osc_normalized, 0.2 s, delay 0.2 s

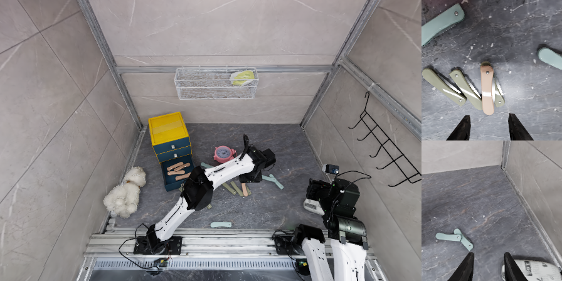R 190 -355 228, 83 -22 -51, -25 -97 0, 33. L 269 -104 97, 18 -1 -98, 3 -100 1, 40. Camera -135 70 875, 65 1 -76, 0 -100 -1

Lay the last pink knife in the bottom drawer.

[0.000, 0.000, 0.000, 0.000, 0.000, 0.000, 0.28, 0.000, -0.001, -0.006, 0.000, -0.004, -0.003, 0.13]
